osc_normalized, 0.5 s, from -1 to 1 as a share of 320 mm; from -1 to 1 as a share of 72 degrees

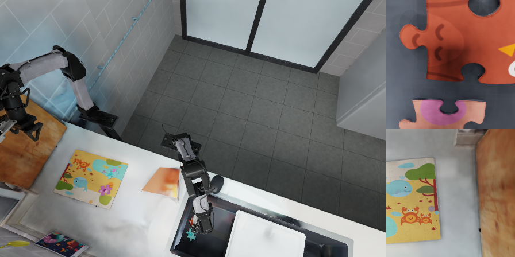R 275 -295 500, 47 1 -88, -1 -100 -2, 92. L 257 454 13, -7 -1 -100, 1 -100 1, 40. Camera 392 458 1323, -41 -15 -90, -34 94 0

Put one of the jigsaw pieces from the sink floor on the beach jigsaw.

[0.000, 0.000, 0.000, 0.000, 0.000, 0.000, -1.00, 0.008, 0.014, 0.371, 0.005, 0.000, -0.002, 0.22]
